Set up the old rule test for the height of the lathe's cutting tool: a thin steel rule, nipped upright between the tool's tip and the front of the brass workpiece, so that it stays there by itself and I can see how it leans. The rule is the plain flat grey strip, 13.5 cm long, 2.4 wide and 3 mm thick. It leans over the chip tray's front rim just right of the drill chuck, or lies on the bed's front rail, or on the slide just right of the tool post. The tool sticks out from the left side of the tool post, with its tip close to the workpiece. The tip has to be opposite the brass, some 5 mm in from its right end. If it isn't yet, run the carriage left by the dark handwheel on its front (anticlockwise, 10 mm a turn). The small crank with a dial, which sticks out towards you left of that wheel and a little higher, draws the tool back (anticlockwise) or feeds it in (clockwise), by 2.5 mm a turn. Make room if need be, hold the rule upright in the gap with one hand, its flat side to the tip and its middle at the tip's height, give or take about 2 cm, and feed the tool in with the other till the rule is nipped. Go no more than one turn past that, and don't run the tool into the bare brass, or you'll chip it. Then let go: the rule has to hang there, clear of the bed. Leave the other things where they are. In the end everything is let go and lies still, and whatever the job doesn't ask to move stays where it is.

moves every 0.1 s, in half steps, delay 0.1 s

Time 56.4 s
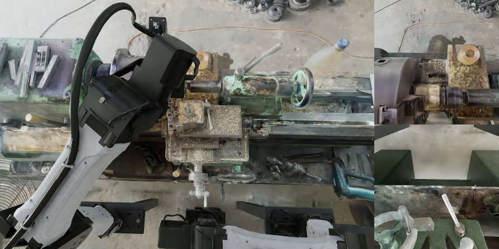C574 R511677234505599516400504505011 L486616319502569572600500497024

R424446504500498526500
R424448504500498530500
R424456502500498530500
R426464502500498526500
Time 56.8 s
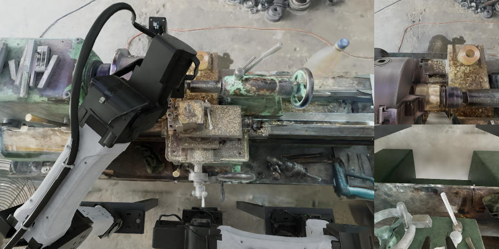C574 R509675234507599515400506505012 L486616319502569572600500497024

R422468501500498526500
R418472503500500526500
R420472503500500528500
R424474504500500530500
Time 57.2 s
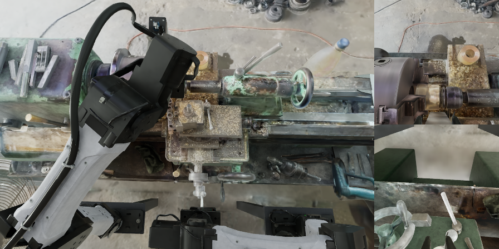C574 R508674234509598515400508504012 L486616319502569572600500497024

R430478502500500528500
R434478502500500526500
R434478502500500526500
R434478502500500526500
R434478502500500526500
R434480502500500526500
R434480502500500526500
R428484502500500526500
R424488502500500526500
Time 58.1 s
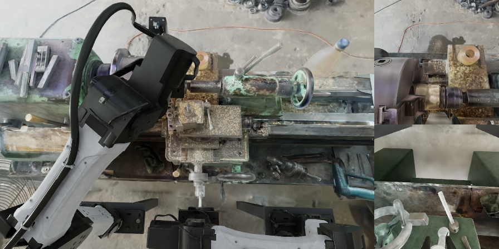C574 R507674234508599515400507504012 L486616319502569572600500497024

R414500501500500526500
R408512503501500524500
R410526503501500522500
R416540503501502520500
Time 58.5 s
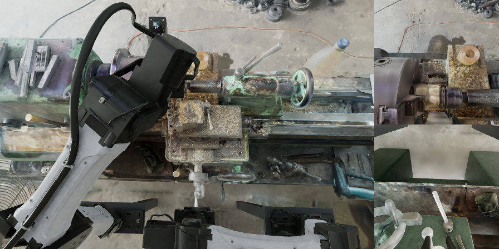C574 R503674234505599515400504503012 L486616319502569572600500497024

R442550503501502512500
R464556502500502506500
R484558501500502502500
R502560500500502496500
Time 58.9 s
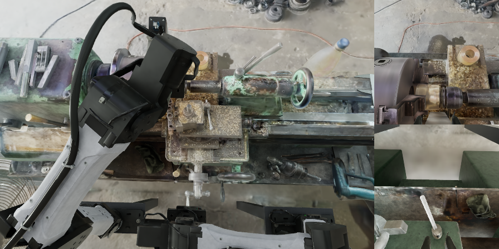C574 R498679234501599516400500503012 L486616319502569572600500497024

R530564498499502488500
R558568499499502480500
R576564496499500476500
R594554495500500472500
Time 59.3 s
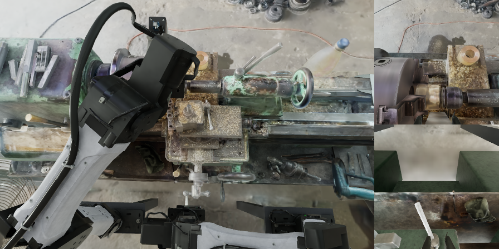C574 R497686234498599516400497504011 L486616319502569572600500497024

R596532496500500474500
R600516498499500476500
R594492497499500482500
R582472497499500490500
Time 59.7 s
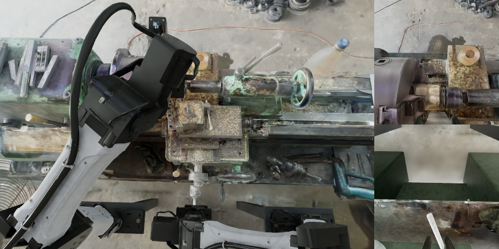C574 R505694234504599516400504504010 L486616319502569572600500497024

R562458498
R552454497
R546450497
R544448497500498500500
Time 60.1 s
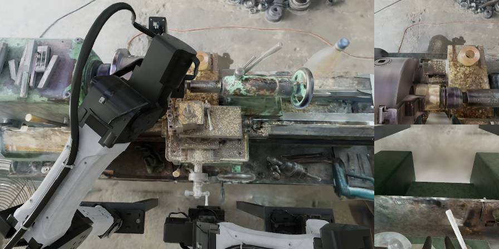C574 R513690233506599515400505505010 L486616319502569572600500497024

R536444498
R532438500500496500500
R524434499500496500500
R514426501502496504500
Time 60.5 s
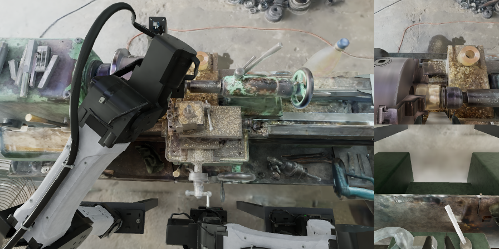C574 R513686233503599515400502505010 L486616319502569572600500497024

R494416502501496510500
R476410503501498516500
R454408503503498522500
R500500500500500500500
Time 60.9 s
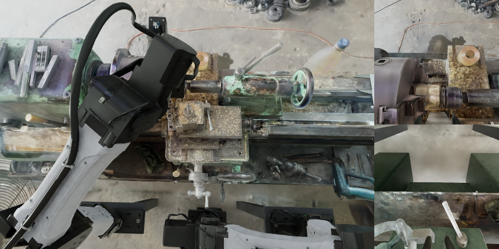C574 R512682233503599514400502505010 L486616319502569572600500497024

R500500500
R506506498
R506504500
R506504500
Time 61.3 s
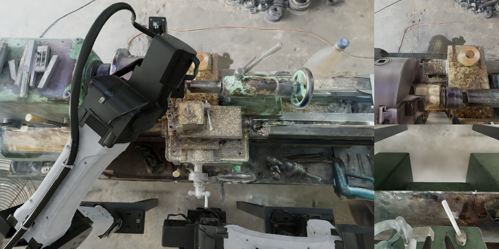C574 R511681233503599514400502505010 L486616319502569572600500497024

R506504500 L500506500
R506504500 L502510502
R506504502 L500518500
R504502502 L500530498
R504502500 L496536494
R504502500 L492532492
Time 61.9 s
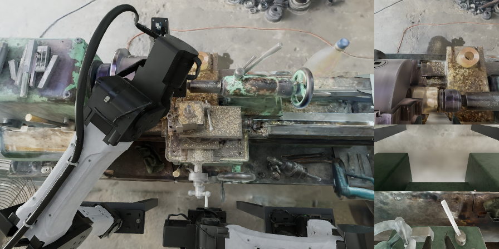C574 R511681233502599514400501505010 L486617320503568573600499497024

R504502500 L492540494
R504502500 L496550494
R504502500 L498566496494500506490
R504502500 L498582498492500506490
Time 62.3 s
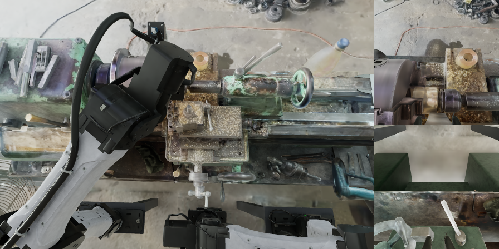C574 R511681233502599514400501505010 L486617319504566575600497497024

L500594500490500507490
L502602500483500511490
L502582498487500509490
L500544496494500502490
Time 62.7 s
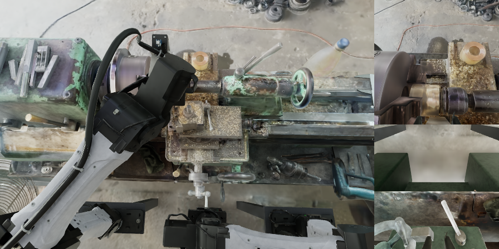C574 R511681233502599514400501505010 L486627319502567574600499498024

L498532494
L496530494
L496532492
L494532492
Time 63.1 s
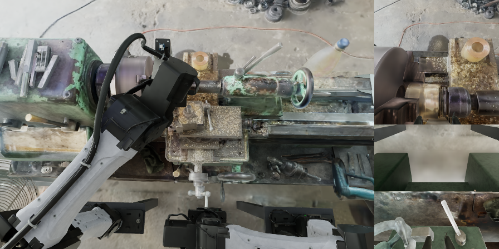C574 R511681233502599514400501505010 L486631320502568573600500498024

L495528490
L495518490
L495510490
L495504490
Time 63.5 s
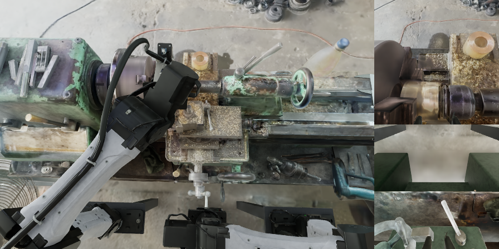C574 R511681233502599514400501505010 L486635320501569573600501498024

L493504490
L493504490
L493504490
L494502492
L498498494
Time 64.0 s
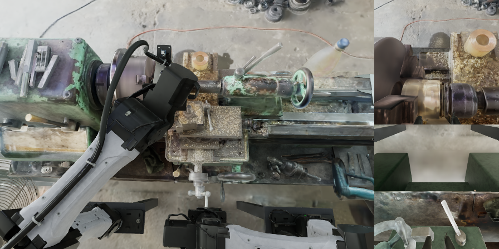C574 R511681233502599514400501505010 L486636319501569572600501498024

L498498496
L498498496
L498498496
L498498496
R502484502501498510507 L498498496500502500507
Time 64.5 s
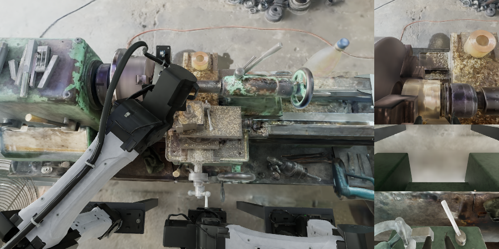C574 R511681233502599514400501505010 L486636319501568573600500498024

R502466504505496524507 L500496496
R518466505504496530500 L500496496504502500500
R532468506504496530500 L500496498
R546484505503496522500
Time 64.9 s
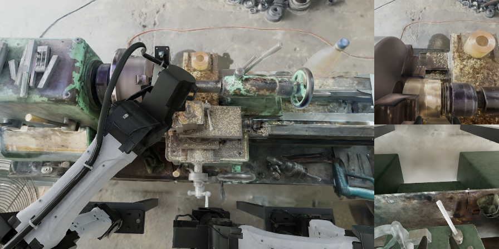C574 R511682233490598514401489505017 L485635319502568573600499498024

R556494501503496512500 L502500502504502502500
R564500502504496504500 L502502502
R572504502502496496500 L500502502
R576506502503496490500 L500502504
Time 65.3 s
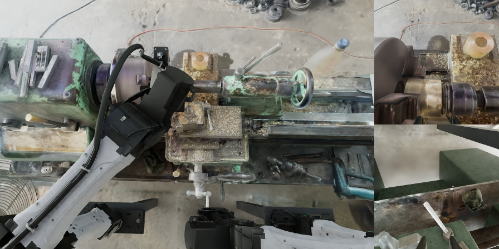C574 R510682233472595515404471505019 L485635319503567574600499498024

R574508502503496486500 L500502504
R574512502501496484500 L500502504504498502500
R574516502501496482500 L500502504
R574522500501496480500
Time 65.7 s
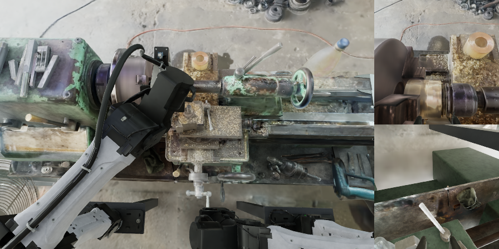C574 R510683233466593515406465505019 L485635319502566575600500498024

R576526500501496480500
R576528502501496478500 L502498500504500500500
R576526502502496474500
R576526500502496472500 L502498502504500498500
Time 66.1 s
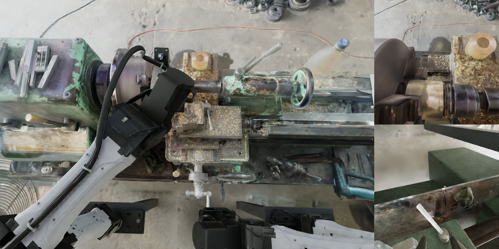C574 R510683233463591516408462505019 L485635319501566575600500498024

R576524502502496472500
R576524502502496472500
R576524502502496472500
R576524500502496472500
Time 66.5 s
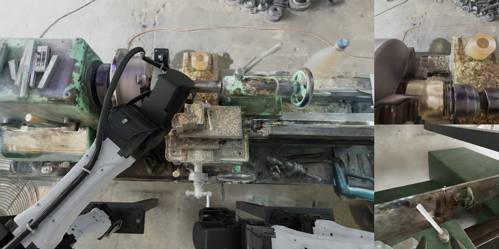C574 R510683233463591516408462505019 L485635319501565576600500498024

R576524502502496472500
R576524502502496472500
R576524500502496472500
R576524500502496472500
R564516502502496460495
R554508503501496448495
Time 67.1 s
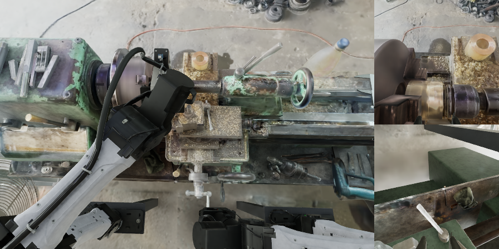C574 R510683233463592516408462505018 L485635319501565576600500498024

R500500500500500500500
R500500500500500500500
R518508499
R514502501
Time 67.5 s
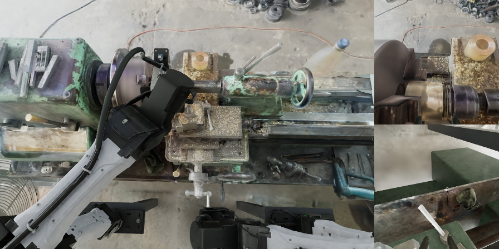C574 R510684233466593515407464505015 L485635319501564576600500498024

R514504501
R512504501
R510504501
R510504501
R510504501
R510504501
R510504501
R510504501
R510504501
R510504501
R510504501
R510504501
R510504501
R510504501
R510504501
R510504501
R510504501
R512498501499498478495
R514492501500498462495
R514486501499498452495
R514482503501498452500
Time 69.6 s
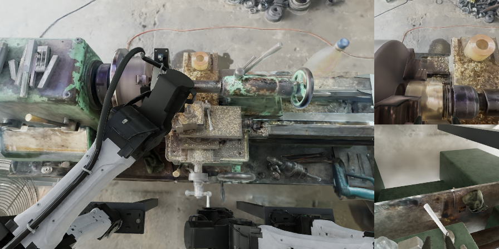C574 R510684233477596515403476505010 L485635319501564576600500498024

R510478503501496454500
R508476502501496454500
R496500504502496470500
R482524505503496486500
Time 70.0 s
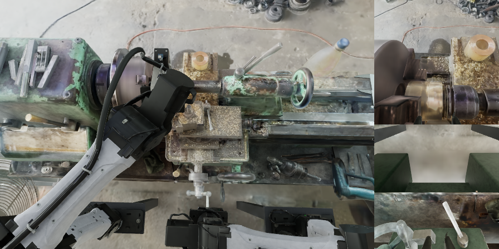C574 R513682233504599514400503506010 L485635319501564576600500498024

R472534506502496498500
R461542508504496502500
R450544507504496506506
R436546506503498514506
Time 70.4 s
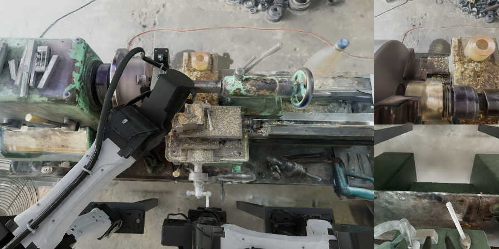C574 R513683233508599513400507505011 L485635319502564576600500498024

R421528507503498522500
R407502509504498532500
R391478508504498538500
R375462509503498544500
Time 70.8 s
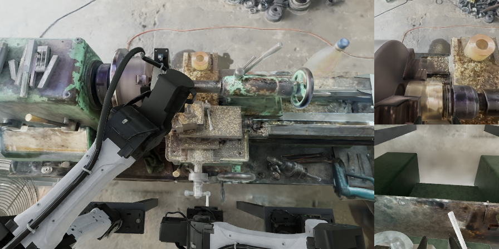C574 R513690233511598514401510505017 L485635319502564576600500498024

R361442510505498550500
R365436510505498550500
R367432508505498550500
R369428510505498552500
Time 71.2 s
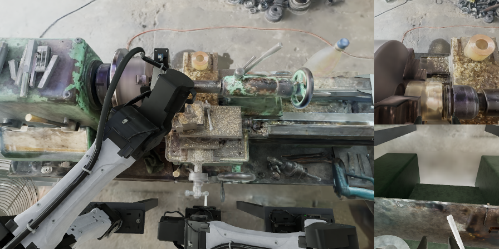C574 R512693233512598513401511505017 L485635319502564576600500498024

R369428510505496552500
R369428510505496550500
R369428510505496552500
R369428510505496552500
R369426510505496550500
R369426510505496550500
R369426510505496552500
R369426510505496552500
R371426511505496552500
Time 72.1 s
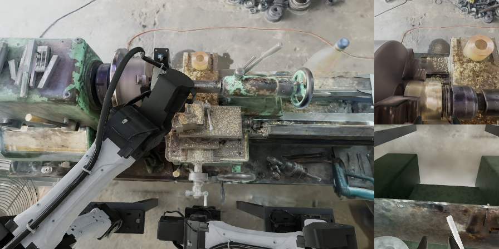C574 R512693233512598513401511506017 L485635319502564576600499498024

R371426511505496552500
R500500500500500500500
hold
R492498502
R484494501500500506500
R482492501500500506500
R482492501500500506500
R482478501501498512500
R482464501503498516500
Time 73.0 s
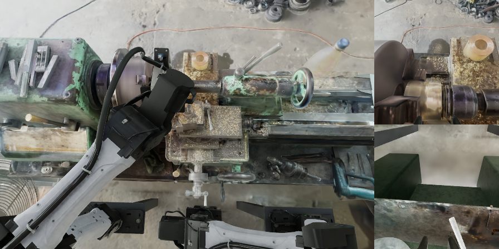C574 R513694233513598513401512506016 L485635319502564576600499498024

R484452503503498518500
R486442503503498520500
R490442503503498518500
R492442504503496518500
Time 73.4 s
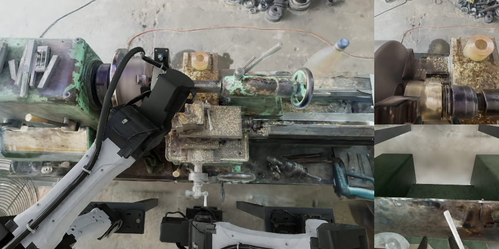C574 R511689233506599513400505506016 L485635319502564576600499498024

R490456503503496516500
R492468504503496512500
R494480504504498506500
R494484504504498504500
